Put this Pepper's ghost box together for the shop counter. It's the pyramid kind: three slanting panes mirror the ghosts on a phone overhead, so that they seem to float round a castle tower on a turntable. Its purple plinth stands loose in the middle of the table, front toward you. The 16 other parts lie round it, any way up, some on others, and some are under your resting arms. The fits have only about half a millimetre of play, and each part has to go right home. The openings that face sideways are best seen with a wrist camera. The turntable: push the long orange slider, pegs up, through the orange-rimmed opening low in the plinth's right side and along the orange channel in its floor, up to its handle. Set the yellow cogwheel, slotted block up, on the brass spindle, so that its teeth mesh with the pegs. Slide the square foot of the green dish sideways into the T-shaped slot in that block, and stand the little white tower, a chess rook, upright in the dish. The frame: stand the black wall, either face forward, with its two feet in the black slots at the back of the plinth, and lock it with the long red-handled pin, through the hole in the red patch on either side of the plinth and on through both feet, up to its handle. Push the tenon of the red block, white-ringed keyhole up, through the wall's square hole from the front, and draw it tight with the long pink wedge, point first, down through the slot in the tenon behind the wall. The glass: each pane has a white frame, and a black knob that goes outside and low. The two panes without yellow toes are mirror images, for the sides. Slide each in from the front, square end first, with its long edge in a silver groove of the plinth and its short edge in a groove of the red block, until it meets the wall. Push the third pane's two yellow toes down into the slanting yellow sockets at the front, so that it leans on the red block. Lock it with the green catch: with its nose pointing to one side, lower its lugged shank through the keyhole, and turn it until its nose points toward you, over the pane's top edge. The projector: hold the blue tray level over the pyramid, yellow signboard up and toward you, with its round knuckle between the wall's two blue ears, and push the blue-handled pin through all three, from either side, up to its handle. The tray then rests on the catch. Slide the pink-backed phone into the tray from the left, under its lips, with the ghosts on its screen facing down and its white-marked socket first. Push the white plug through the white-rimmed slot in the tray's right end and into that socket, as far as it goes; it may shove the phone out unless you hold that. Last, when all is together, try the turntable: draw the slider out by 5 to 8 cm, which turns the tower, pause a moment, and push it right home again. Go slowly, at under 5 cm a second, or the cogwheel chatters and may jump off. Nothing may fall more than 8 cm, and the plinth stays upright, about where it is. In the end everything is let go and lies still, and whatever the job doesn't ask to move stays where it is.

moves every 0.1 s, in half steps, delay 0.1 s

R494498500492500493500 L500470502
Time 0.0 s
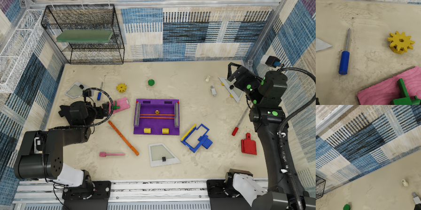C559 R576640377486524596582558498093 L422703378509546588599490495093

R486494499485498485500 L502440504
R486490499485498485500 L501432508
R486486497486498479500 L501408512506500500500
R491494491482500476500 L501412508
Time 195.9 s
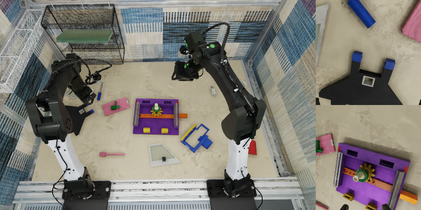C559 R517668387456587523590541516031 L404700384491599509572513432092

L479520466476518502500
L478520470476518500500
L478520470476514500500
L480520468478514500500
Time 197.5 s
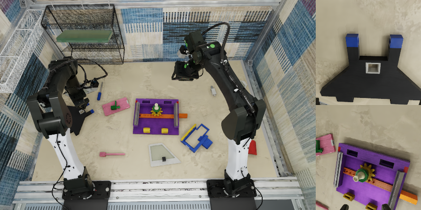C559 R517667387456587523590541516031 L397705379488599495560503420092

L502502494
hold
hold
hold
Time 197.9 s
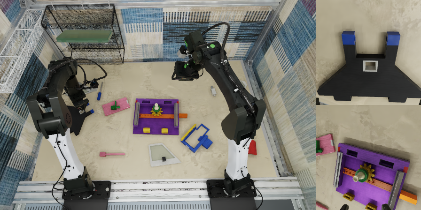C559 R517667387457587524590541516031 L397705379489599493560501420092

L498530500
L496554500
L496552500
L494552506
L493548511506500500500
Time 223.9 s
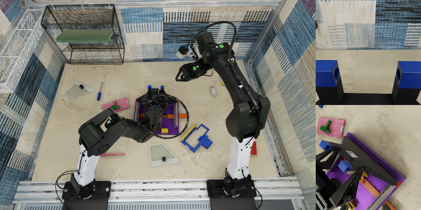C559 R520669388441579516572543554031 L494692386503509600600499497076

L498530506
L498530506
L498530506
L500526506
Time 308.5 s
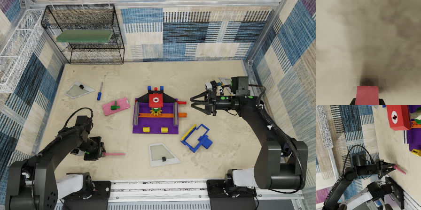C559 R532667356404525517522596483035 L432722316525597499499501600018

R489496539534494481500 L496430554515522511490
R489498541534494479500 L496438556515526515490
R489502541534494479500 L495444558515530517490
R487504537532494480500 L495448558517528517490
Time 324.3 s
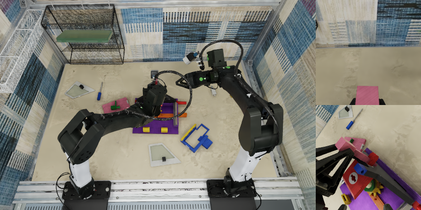C559 R520672386419554524556556561035 L494677391502528596600500498018

L500514502
L500514502
L502512502
L502514500
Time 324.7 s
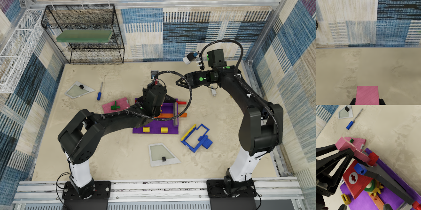C559 R520672386419554524556556561035 L494677391502528596600499498018

L500512500
L502512500
L500512500
L502512500
L500512500
L500508500
L502506500
L500510500
L500516500496502504490
L500520500494502506490
L498526500492502505490
L500526500492502505490
L498526500492502505490
L500518500494502506490
L500512500494502504490
L502506502496500504490
L502502502496500502490
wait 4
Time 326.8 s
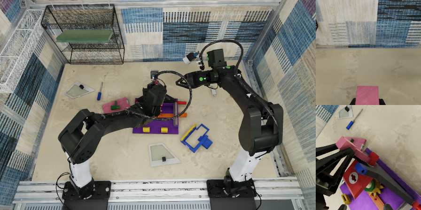C559 R520672386419554524556556561035 L494677391502527596600499498018

hold
hold
hold
hold
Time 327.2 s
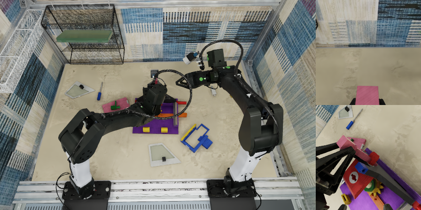C559 R520672386419554524556556561035 L494678392502528596600499499018

hold
L500502498500502502518
L500502498500502502518
L500500498500502502516
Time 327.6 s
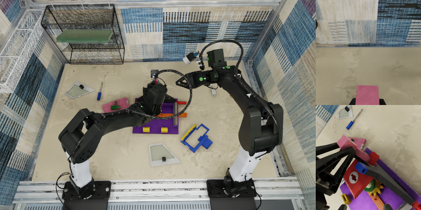C559 R520672386419554524556556561035 L494679392503530595600499498026

L494484498
L494482498
L494482498
L496472472
L496462444504496498500
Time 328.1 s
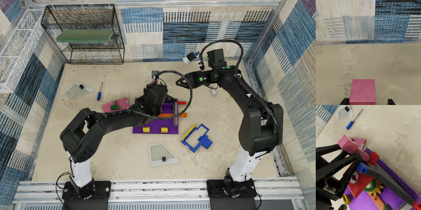C559 R520672386419554524556556561035 L495680392503531595600500497034

L510468423496502496500
L527470416489508491500
L542484429477512488500
L547502441467514487500
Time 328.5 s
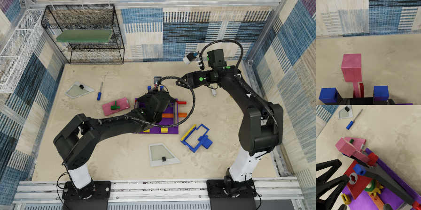C559 R520672386419554524556556561035 L498679381507535593600500492034

L551512444457516487500
L553510440453516484500
L548516430449514486508
L542520421447512488508
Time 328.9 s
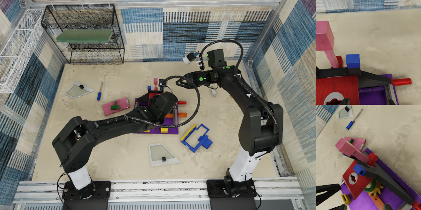C559 R520672386419554524556556561035 L505682373516553583599494485036

L531524412442510491505
L525528408442506493500
L516536405442502497500
L510544402442500499500
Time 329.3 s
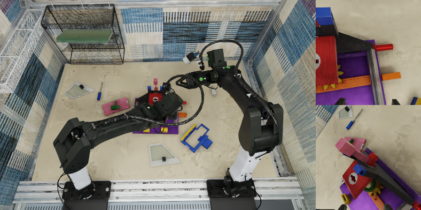C559 R520672386419554524556556561035 L510685361523572565597486482042

L506536426456498501500
L502540428458496503500
L502538428458492503500
L505530438466494501500
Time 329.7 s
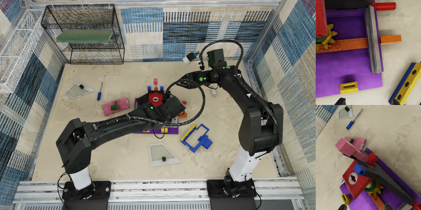C559 R520672386419554524556556561035 L509692349521586546598483486042

L501530432462492503500
L498530426459490505500
L499524438466490503500
L496524429463488507500
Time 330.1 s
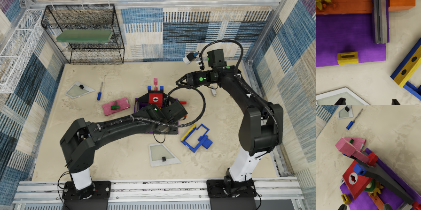C559 R520672386419554524556556561035 L508698339518594529598484492042

L492522423459486509500
L493516437467488507500
L491514435467486509500
L489510439469486512500
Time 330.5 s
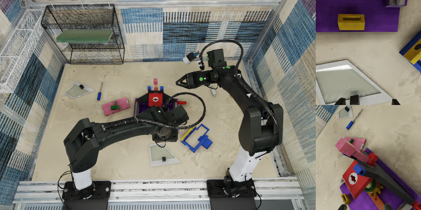C559 R520672386419554524556556561035 L507702330514598514599487499042

L489508439471486512500
L492504453477490510500
L489502459481490511500
L491500465483490509500
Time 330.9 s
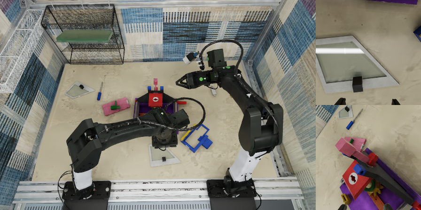C559 R520672386419554524556556561035 L505704322509600500599491506042

L493500467483490509500
L494498469485492509500
L494498471487492509500
L494498473489494509500
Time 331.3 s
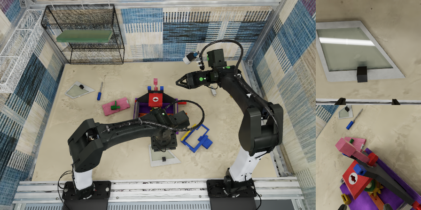C559 R520672386419554524556556561035 L504705318506600494599494510042

L494498473489494509500
L494498475489494507500
L495498482491494507500
L497496488494496506500
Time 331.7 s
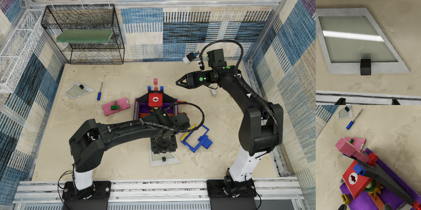C559 R520672386419554524556556561035 L503705315504599489599498513042

L499496492496498506500
L498496494
L500496494
L498496496
